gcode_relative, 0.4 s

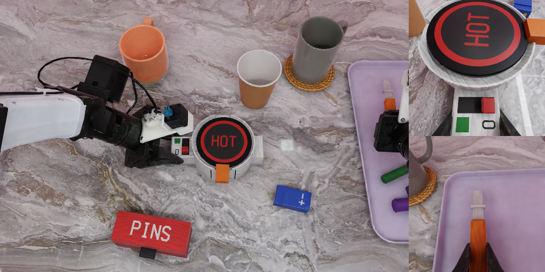R 371 -330 48, 77 -6 -64, -7 -100 2, 17. L 317 74 24, 0 -74 -67, -100 0 1, 44. Camera -5 1 723, 45 2 -89, 1 -100 -2

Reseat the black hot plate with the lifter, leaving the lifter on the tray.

T1 G91 G1 X3.4 Y-0.2 Z-14.0 A0.0 B-0.1 C0.0 S0.0
T2 G91 G1 X0.0 Y0.0 Z0.0 A0.0 B0.0 C0.0 S0.0
